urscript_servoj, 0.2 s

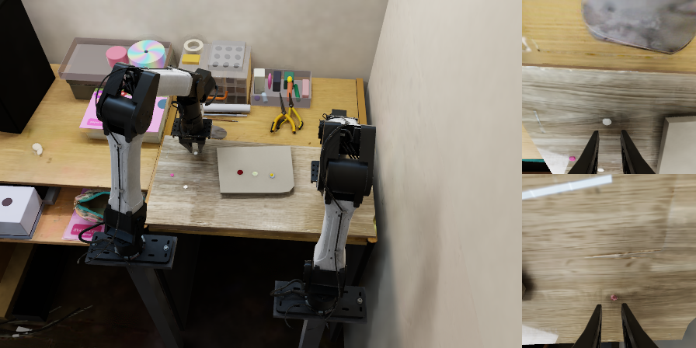R joints -4 103 61 -49 0 -4, 297 -192 29, 0 -1 -100, 20 -98 0, 23. L joints -19 112 73 -52 0 -20, 339 197 27, -2 0 -100, 24 -97 0, 25. Camera -445 -221 1056, 58 17 -80, 28 -96 0
servoj([-0.0626, 1.7961, 1.0656, -0.8474, 0.0063, -0.0623]) # right
rq_move(193) # right
servoj([-0.3268, 1.9565, 1.2750, -0.9159, 0.0066, -0.3548]) # left
rq_move(188) # left

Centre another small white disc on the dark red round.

rq_move(190) # right
servoj([-0.3193, 1.9532, 1.2748, -0.9091, 0.0025, -0.3223]) # left
rq_move(191) # left
